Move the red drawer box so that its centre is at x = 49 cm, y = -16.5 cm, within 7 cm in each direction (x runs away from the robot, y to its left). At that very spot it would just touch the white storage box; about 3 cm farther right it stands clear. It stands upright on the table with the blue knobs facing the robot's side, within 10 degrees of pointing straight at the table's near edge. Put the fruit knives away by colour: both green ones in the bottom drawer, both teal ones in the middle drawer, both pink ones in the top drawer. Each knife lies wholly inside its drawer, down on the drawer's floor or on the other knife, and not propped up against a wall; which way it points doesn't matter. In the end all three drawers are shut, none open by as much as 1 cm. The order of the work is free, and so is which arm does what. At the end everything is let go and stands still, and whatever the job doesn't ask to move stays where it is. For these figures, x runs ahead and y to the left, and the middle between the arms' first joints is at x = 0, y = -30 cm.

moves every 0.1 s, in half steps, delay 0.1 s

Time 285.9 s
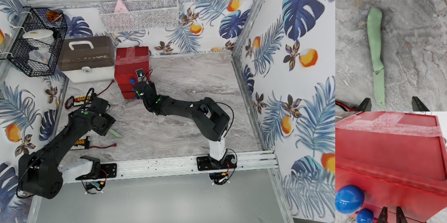C563 R463683391468533589594497534011 L420711339503596527554476581050

R505482514511508509500 L489514487496494506500
R510488497511506509500 L489514487496494506500
R522528469507510509515 L489514487496494506500
R532564442504514504515 L489514487496494506500
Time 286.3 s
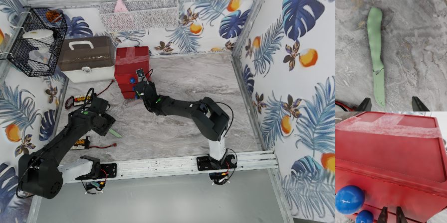C563 R463684391469532589594497534014 L420711339502596527554476581050

R506578436502516506526 L489514487496496504500
R470572442505516510518 L493510489
R442566468507518517524 L496504494
R437588484505520512515
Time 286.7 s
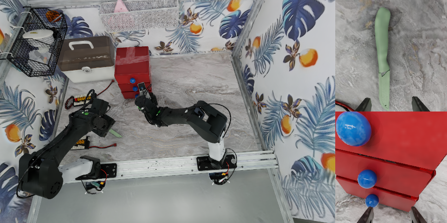C563 R463698380472535589595495532046 L419713338500597525553478582050

R447582510505522512516
R456558527509522517508
R473526536511520517505
R483508537509518515500
